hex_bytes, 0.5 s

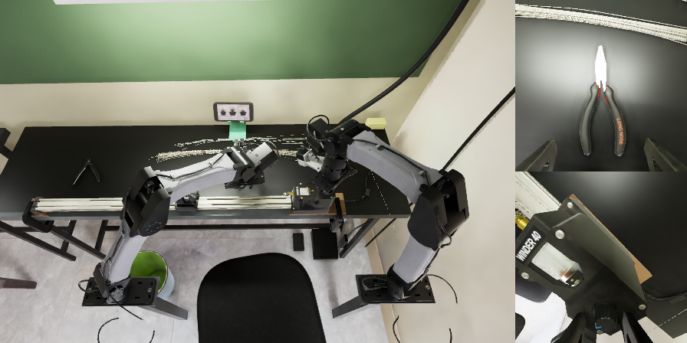R 191 782 410, 0 100 -1, 70 0 71, 35. L -63 855 493, -9 89 45, 99 2 16, 80. Camera 909, -1 86 51, 100 2 0

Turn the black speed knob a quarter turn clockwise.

8118047F37FC80B800CF08027FB8028008008001D5
